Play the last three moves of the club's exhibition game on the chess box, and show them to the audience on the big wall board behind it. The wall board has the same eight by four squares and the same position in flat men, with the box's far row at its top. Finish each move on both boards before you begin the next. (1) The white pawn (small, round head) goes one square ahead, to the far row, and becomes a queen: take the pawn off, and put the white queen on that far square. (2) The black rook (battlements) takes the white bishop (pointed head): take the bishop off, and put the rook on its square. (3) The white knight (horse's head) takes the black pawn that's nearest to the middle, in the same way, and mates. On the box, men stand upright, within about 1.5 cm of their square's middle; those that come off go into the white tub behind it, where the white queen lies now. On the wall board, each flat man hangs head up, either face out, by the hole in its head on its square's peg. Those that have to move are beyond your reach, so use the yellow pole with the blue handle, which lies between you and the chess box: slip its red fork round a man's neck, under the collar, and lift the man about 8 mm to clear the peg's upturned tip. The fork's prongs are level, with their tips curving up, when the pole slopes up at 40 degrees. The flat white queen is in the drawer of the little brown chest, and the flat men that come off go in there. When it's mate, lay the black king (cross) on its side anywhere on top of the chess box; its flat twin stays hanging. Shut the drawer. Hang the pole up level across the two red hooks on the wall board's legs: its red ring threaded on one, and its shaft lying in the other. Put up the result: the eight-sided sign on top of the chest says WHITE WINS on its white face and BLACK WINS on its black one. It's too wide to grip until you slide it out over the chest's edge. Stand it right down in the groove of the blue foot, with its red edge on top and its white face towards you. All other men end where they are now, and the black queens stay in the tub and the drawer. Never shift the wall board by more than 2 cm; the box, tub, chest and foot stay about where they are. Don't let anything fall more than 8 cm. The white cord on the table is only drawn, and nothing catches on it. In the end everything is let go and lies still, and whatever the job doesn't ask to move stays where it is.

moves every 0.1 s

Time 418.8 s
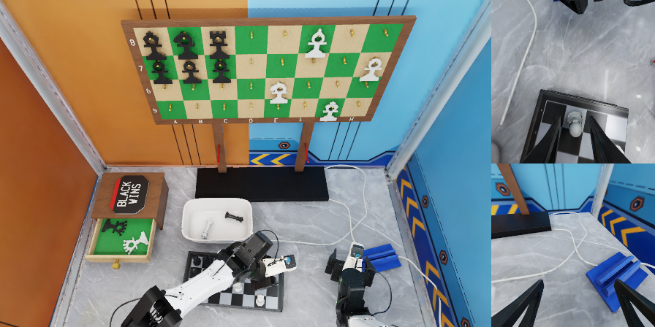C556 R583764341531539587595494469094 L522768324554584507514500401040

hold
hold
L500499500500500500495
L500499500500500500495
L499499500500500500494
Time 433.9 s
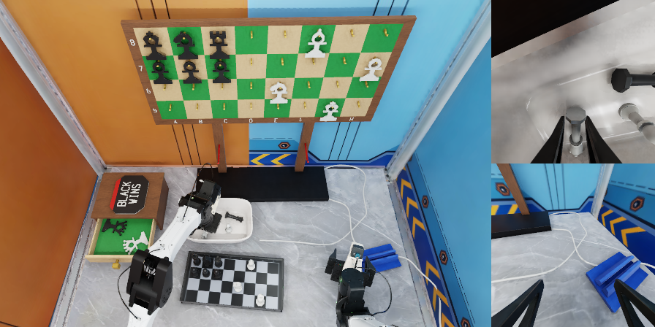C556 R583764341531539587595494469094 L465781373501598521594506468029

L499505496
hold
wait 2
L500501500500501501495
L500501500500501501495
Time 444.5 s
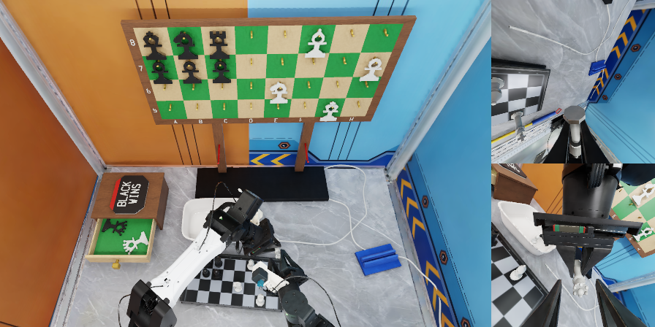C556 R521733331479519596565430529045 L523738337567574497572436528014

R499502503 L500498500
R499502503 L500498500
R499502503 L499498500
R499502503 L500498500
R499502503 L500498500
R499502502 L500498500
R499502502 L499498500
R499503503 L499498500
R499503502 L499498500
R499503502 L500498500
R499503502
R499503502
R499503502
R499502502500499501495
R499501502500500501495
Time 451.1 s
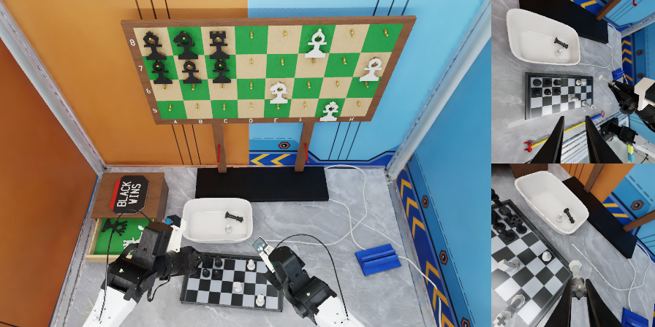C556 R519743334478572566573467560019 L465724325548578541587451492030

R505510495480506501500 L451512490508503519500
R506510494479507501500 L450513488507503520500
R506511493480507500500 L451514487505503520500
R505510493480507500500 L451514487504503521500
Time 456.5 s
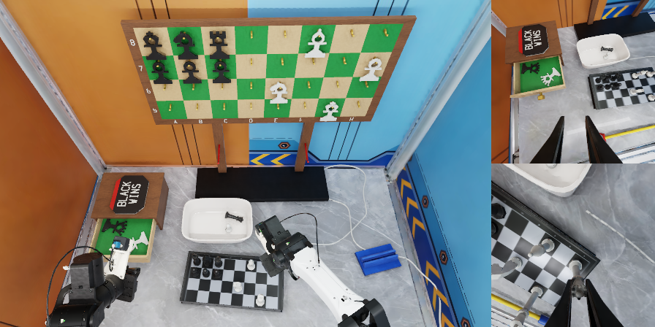C556 R521760334489597519586500551019 L425723317514577562598500479030

R500504502
R500504501
R500504501
R500504501
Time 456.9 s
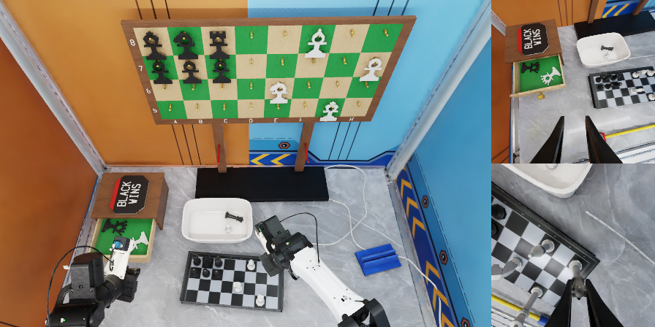C556 R520760334488597520586500551019 L424723316513577562598500479030

R500504501
R500504501
R500504501
R501504500
R501503499
R501503498
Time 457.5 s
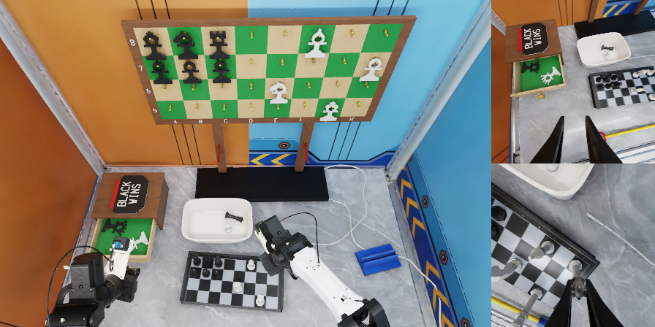C556 R520760335488597520586500552019 L424723316513578562598500479030

R501503498
R501503498
R501503498499500499531
R502503498499500499531
R501503498498500499519
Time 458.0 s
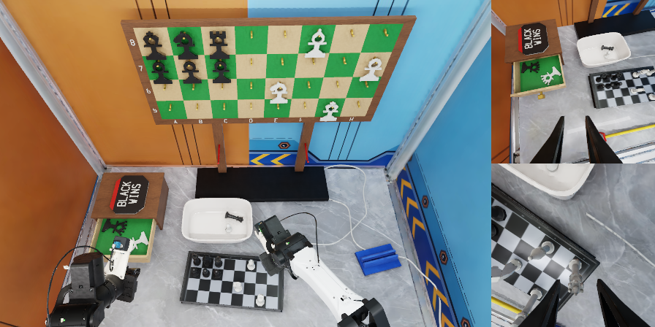C556 R520760335488597520586500552049 L424723316513578562598500479030

R501502498
R501502498
R501500498
R503490495502500501500
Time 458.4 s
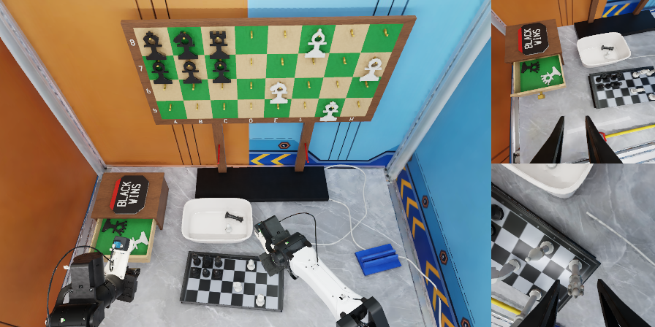C556 R520761335488597520586500552050 L424723316513578562598500479030

R505481493504500502500
R504466494508500505500
R501451497513499508500
R501457487512493511500
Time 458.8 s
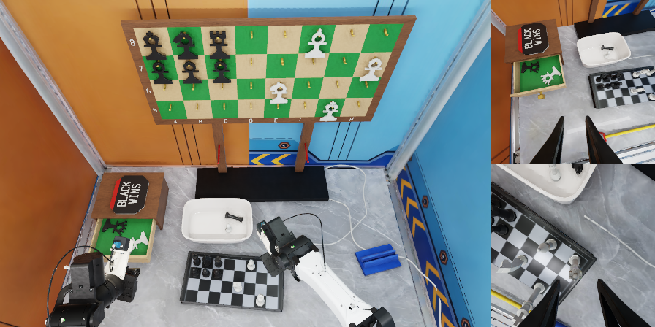C556 R521754334484595526585500552050 L424723316513578562598500479030

R502473475509487512500
R503493463504481512500
R501502460501477513500
R497503460502475514500
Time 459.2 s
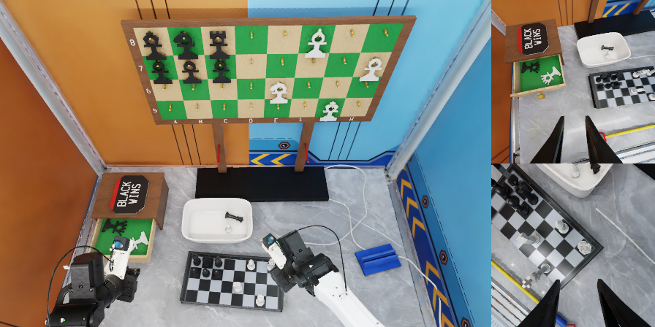C556 R524753322472593525576506565050 L424723316513578562598500479030

R495502460504474515500
R494500459506474517500
R494500459507474518500
R494500460508474518500
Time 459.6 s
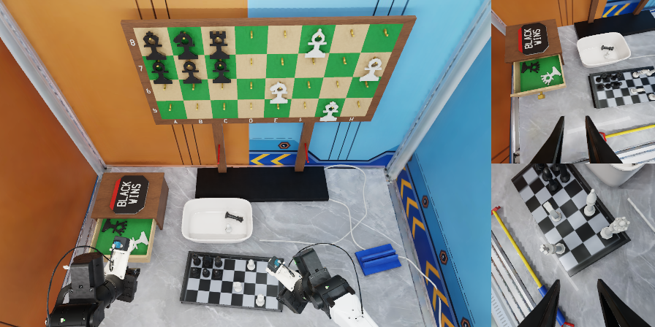C556 R526757309456588518559513580050 L424723316513578562598500479030

R493500460509474518500
R493500459510474519500
R493500459511475519500
R494500458512476520500
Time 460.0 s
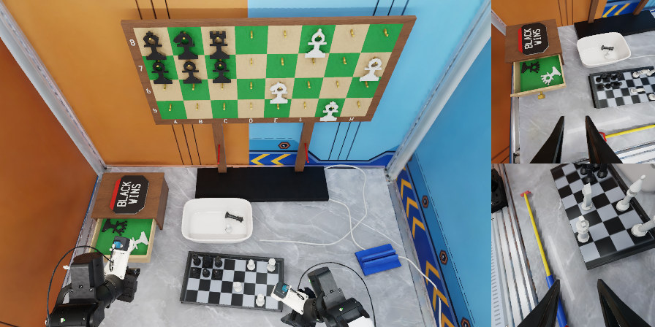C556 R527760296440579513538514591050 L424723316513578562598500479030

R494500459512476520500
R494500458513477520505
R494500458513477521505
R494505462512480519500
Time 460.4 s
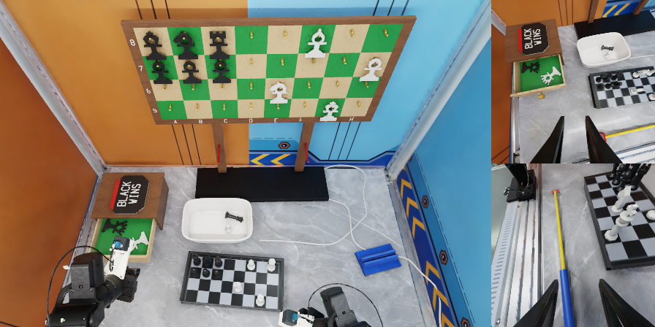C556 R528763284427568508518508598054 L424723316513578562598500479030

R495507469510483517500
R494508476508486514500
R494507485506490511500
R494506491505493508500
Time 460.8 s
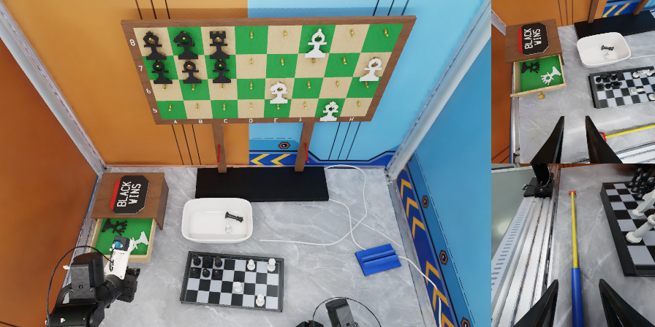C556 R527768278421561504507503600054 L424723316513578562598500479030

R494505495503495506500
R495504496502496505500
R496505496501497505500
R496503495500498505500
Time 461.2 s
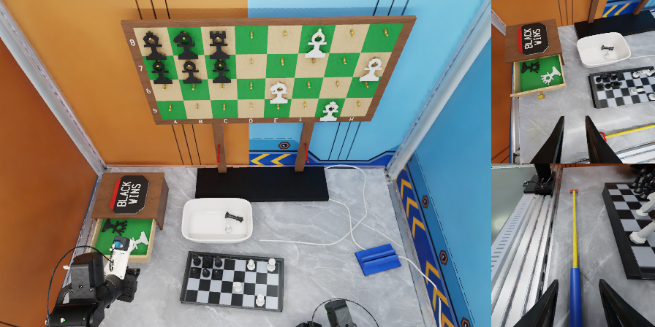C556 R527771278420560504505500600054 L424723316513578562598500479030

R496497497500498505500
R495491499500498505500
R495491499500498504500
R495491499500498504500
R496491499500498504500
R496491499500498504500
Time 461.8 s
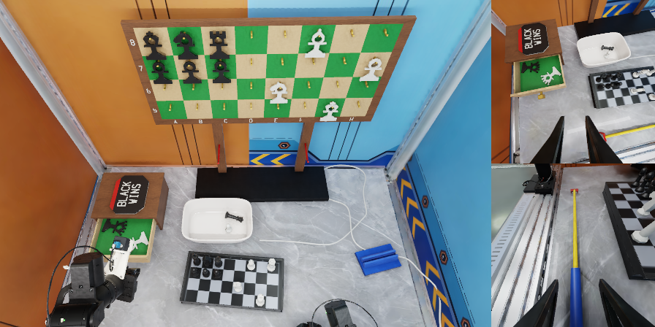C556 R527772278419559504505500600054 L424723316513578562598500479030

R496490499500498504500
R496490499500498504500
R496490499500498504500
R496491498500499504500
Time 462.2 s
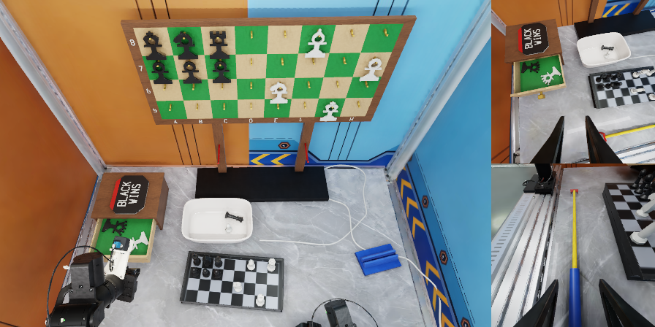C556 R527772278419559504504499600054 L424723316513578562598500479030

R496492498499499504500
R496492497499499504500
R496493497499498504500
R496492497499499504500
R496493497499499504500
R496492497499499504500
R496493497499498504500
R496493497498499504500
R496493497498499504500
R496492497499499504500
R494499496499498504500
R493506494499498505500
R492512493498498505500
R493515491497498505500
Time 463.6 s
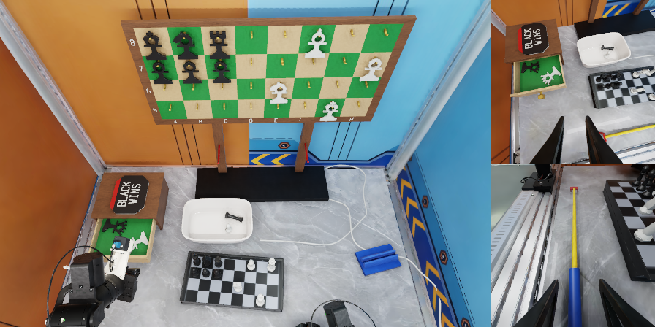C556 R527775278419559504504500600054 L424723316513578562598500479030

R492508495498498505500
R492504498500499505500
R493502498501498505500
R494503496500499505500
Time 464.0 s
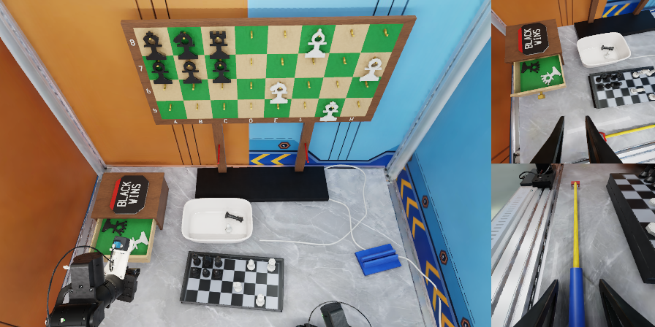C556 R526779278419558503504500600054 L424723316513578562598500479030

R495501495499499504500
R495501495499499504500
R495501495499498504500
R496504494498498504500
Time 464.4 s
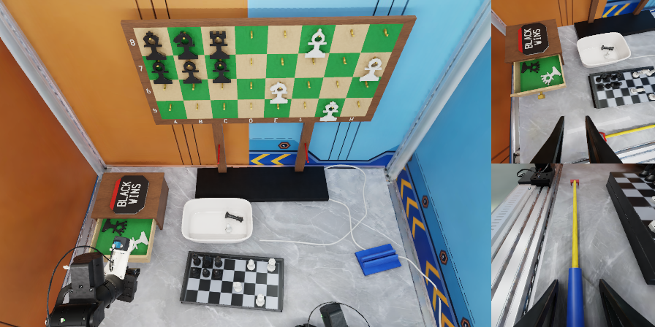C556 R525781278418558503504500600054 L424723316513578562598500479030

R497502494498499504500
R497498495499499504500
R499498495
R499499495
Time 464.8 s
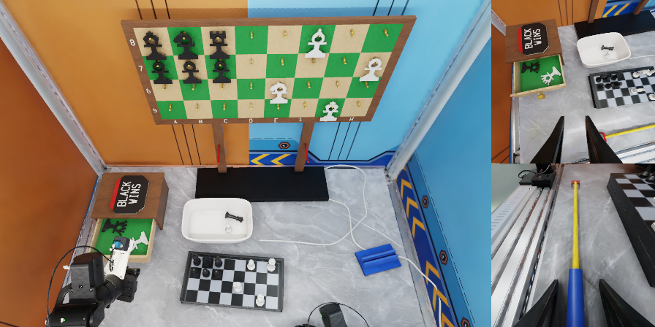C556 R525781278417556503503499600054 L424723316513578562598500479030

R499499494
R498499493
R499499493
R499499494
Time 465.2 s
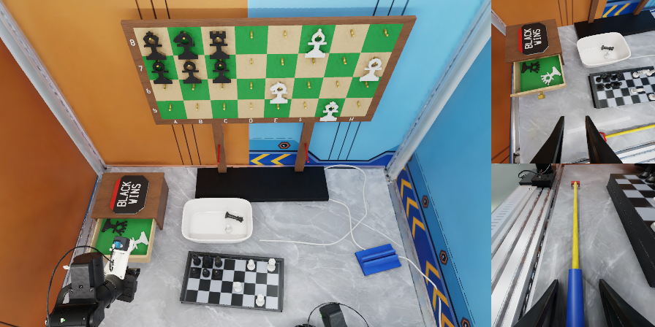C556 R525781278417556503503499600054 L424723316513578562598500479030

R499499494497500501500
R499499493497499501500
R499499493497499501500
R499499494
R499499494497500501500
R499499494497500502500
R499499494497500502500
R499499494498500501460
R499499494497499501460
R499499494497500501464
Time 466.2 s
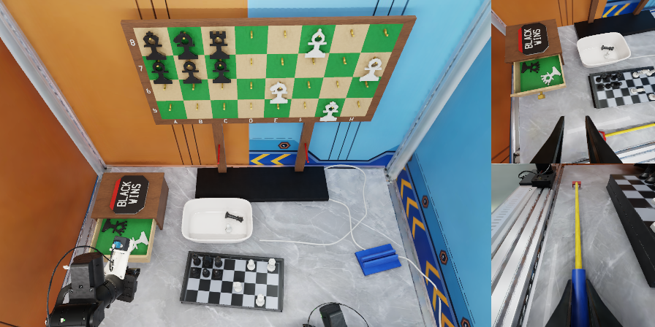C556 R525781278417556503503499600018 L424723316513578562598500479030

R499499494497500501482
R500499494497500501483
R500499494497500501483
R499499494
R499499494
R499499494
R499499494
R500499494
R499499494
R499499494
R499499494
R499499494
R499499494
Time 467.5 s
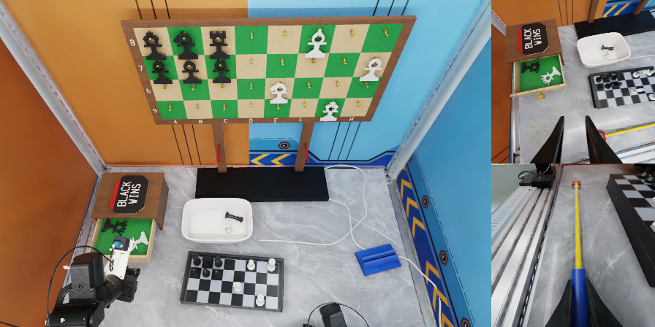C556 R525781278417556503504500600018 L424723316513578562598500479030

R499499495
R500499496
R500499497
R500499497
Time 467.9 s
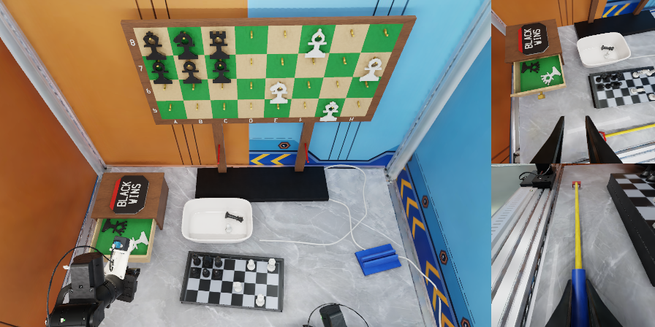C556 R525781277417556503504501600018 L424723316513578562598500479030

R500499497
R499499498
R499499498
R499499498
R499499498
R499499498
R499499498
R500499498
R499485501500499504490
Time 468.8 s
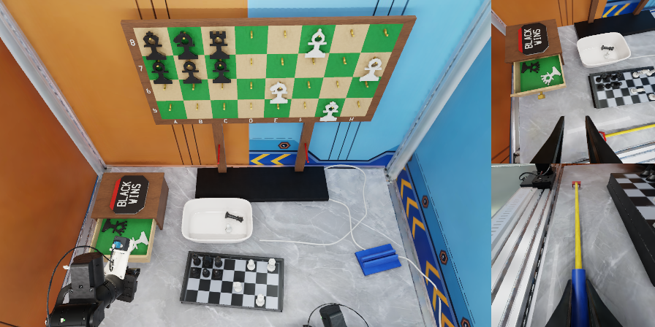C556 R525781277417556503504501600018 L424723316513578562598500479030

R499471505501500507490
R499454507502499511490
R499442509502499514490
R500434508500497514490
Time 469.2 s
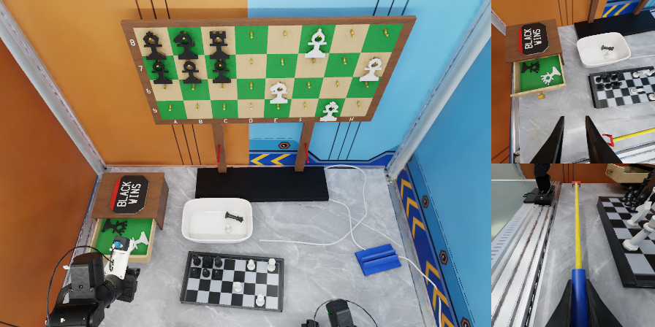C556 R525768281413549507506497600018 L424723316513578562598500479030

R501430506497496514490
R505432515496500513490
R509437523497504512490
R513456528499509509490
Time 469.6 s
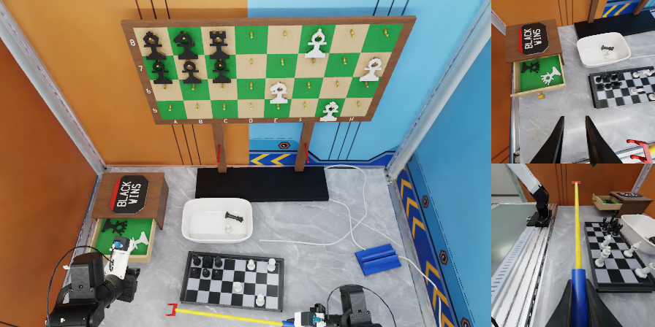C556 R527749289409539512511497599018 L424723316513578562598500479030

R514471532501511506490
R514482533502512503490
R516481539504514503490
R518477546507516502490
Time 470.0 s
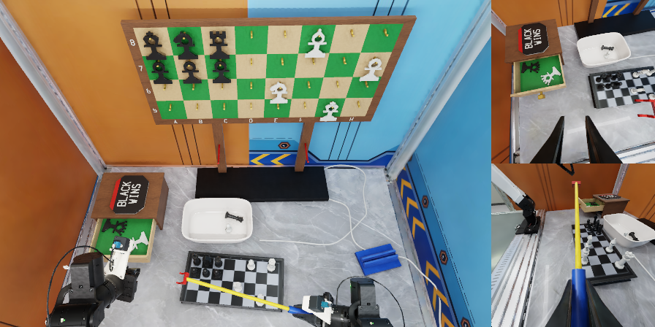C556 R532745297410537523524500597018 L424723316513578562598500479030

R518478544507515501490
R521477545507516501490
R524476546508518501490
R524477543508517501490
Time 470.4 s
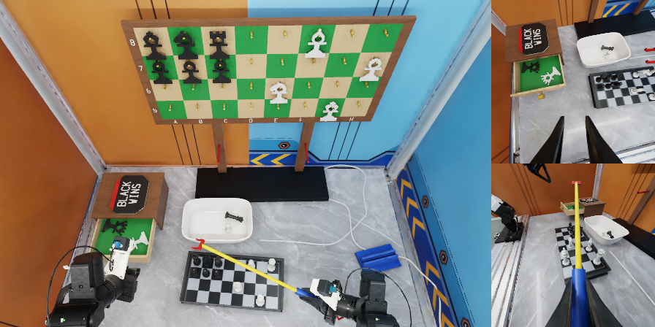C556 R538742308414535537539499592018 L424723316513578562598500479030

R526475543509517501490
R529473545509518501490
R528472542509517501490
R531469542510517501490
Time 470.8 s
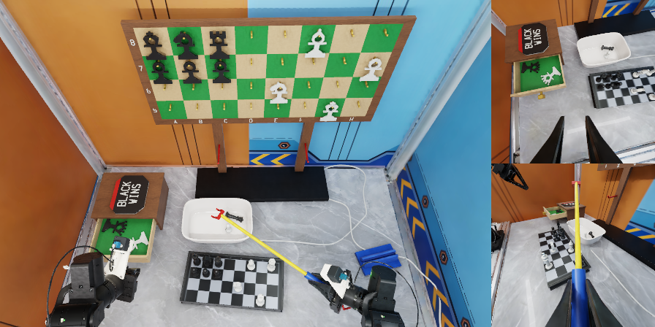C556 R545739317420532551553499584018 L424723316513578562598500479030

R533467541511518501490
R533469538510517501490
R535467537511517501490
R537464537511518501490
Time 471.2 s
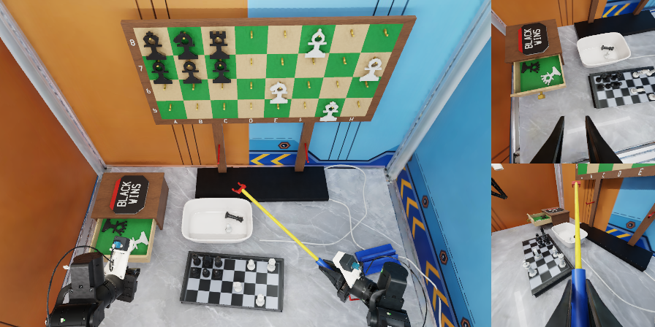C556 R553734325428528563566499575018 L424723316513578562598500479030

R536465534512517501490
R538462533513517501490
R540460531513518502490
R539461529513517501490
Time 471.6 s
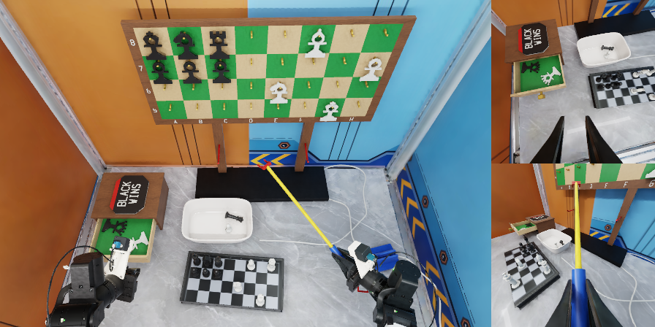C556 R563729332438523575577499564018 L424723316513578562598500479030

R544455530515519502490
R549451530516521502490
R555445530517524503490
R557441528519525504490
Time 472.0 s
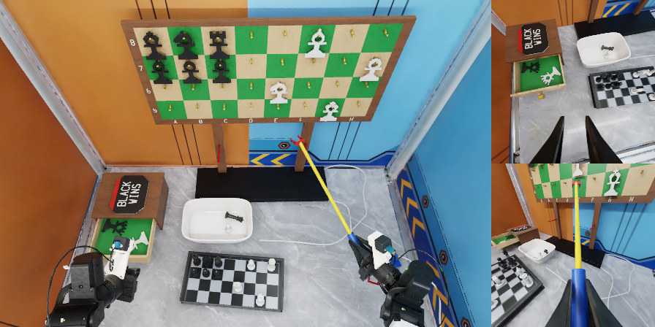C556 R575722339452515586587500549018 L424723316513578562598500479030

R557437525521526504490
R557436522521526504490
R556436523521525503490
R555436523521523503490
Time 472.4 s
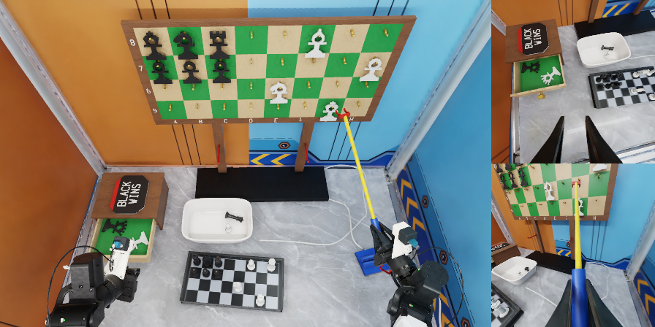C556 R589711345470503595595502530018 L424723316513578562598500479030

R541447526517515501490
R528458526513508500490
R517466521511504498490
R513471518509503497490
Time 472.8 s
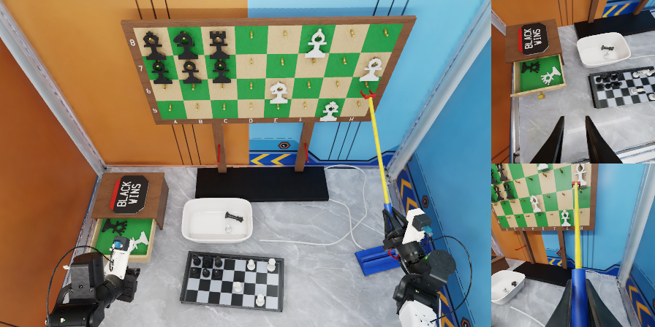C556 R596706353475497597597505525018 L424723316513578562598500479030

R512474514508503496490
R511475513508502496490
R509477512507502496490
R508480512507501497490
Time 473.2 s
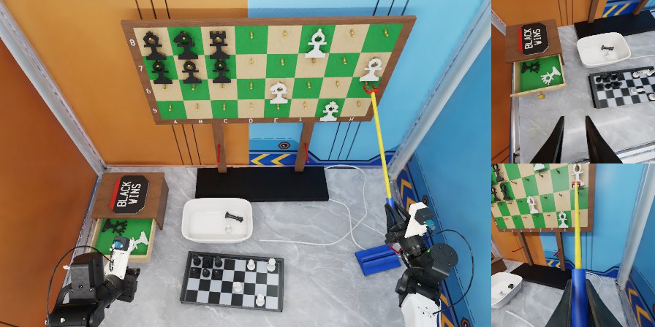C556 R598705356475497597597505525018 L424723316513578562598500479030

R506483508507502497490
R505486504506502497490
R503484502507502496490
R504483501507502496490
R504483501507502496490
R504483501507502496490
R504483501507502496490
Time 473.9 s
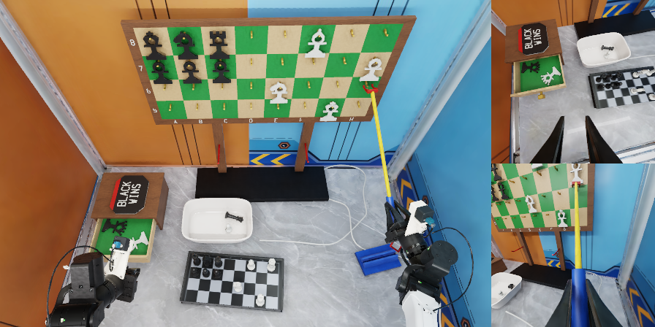C556 R598706357475498597597506525018 L424723316513578562598500479030

R504483501507502496490
R504484501507502496490
R504485501506502496490
R504486501506502497490
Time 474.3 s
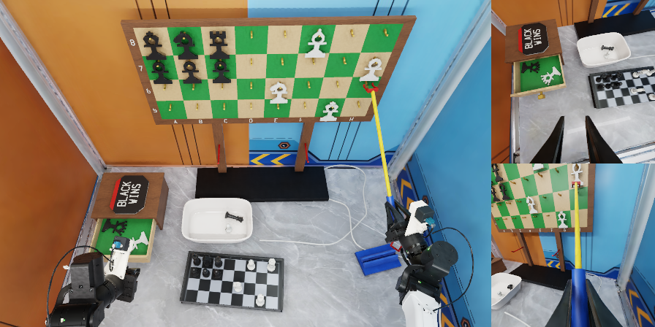C556 R598705357475497597597505525018 L424723316513578562598500479030

R504486501506502497490
R504486501506502497490
R504487501506502497490
R504487501505502497490
R504488501505502497490
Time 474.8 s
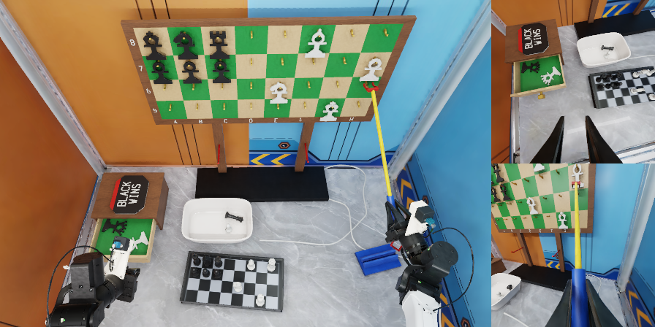C556 R598705357475496597597505525018 L424723316513578562598500479030

R504488501505502497490
R504488502505502497490
R504488502505502497490
R504488501505502497490
R504488501505502497490
R504488502505502497490
R504488502505502497490
R504488501505502497490
R504488501505502497490
R504488501505502497490
R504488502505502497490
R504488502505502497490
R504489501505502498490
R504490501504502498490
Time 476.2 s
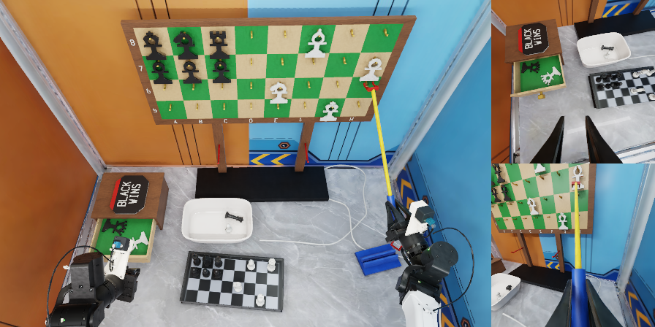C556 R598704357475495597597504525018 L424723316513578562598500479030

R503490501504502498490
R503491501503502498490
R503491501503502498490
R503491501503502498490
R503491501503502498490
R503491501503502498490
R503492501503502498490
R503491501503502498490
R503491501503502498490
R503492501503501498490
R503491501503501498490
R503491501503501498490
R503492501503501498490
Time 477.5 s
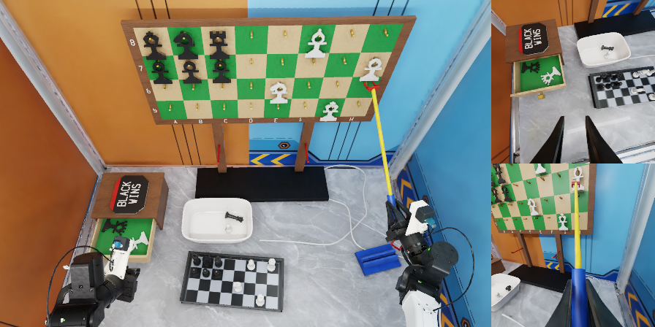C556 R598704357475495597597503525018 L424723316513577562598500479030

R503493501503501499490
R503493501503501499490
R503493501503501499490
R503494501502502499490
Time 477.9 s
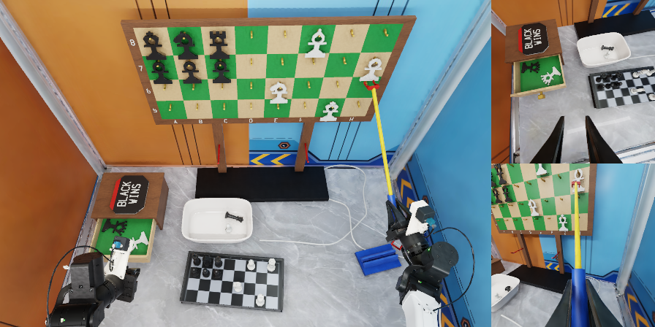C556 R598703357475494597597503525018 L424723316513577562598500479030

R503495501
R503495501
R503495501
R503495501
R503495501
R503495501
R502495501
R502495501
